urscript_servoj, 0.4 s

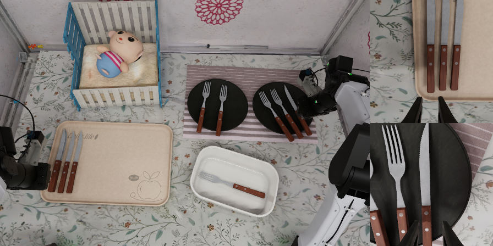R joints -16 125 100 -53 -5 -29, 458 -416 56, 24 3 -97, 23 -97 2, 32. L joints 20 72 46 -52 5 21, 228 369 86, 24 -1 -97, -4 -100 0, 22. Camera 5 0 858, 45 -3 -89, -1 -100 3
servoj([-0.2788, 2.1842, 1.7537, -0.9237, -0.0917, -0.4998]) # right
rq_move(166) # right
servoj([0.3433, 1.2597, 0.8077, -0.9075, 0.0878, 0.3611]) # left
rq_move(194) # left

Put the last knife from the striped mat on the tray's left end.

servoj([-0.2783, 2.2075, 1.7302, -0.9137, -0.1039, -0.5107]) # right
rq_move(163) # right
servoj([0.3456, 1.2475, 0.8562, -0.9654, 0.0908, 0.3616]) # left
rq_move(197) # left
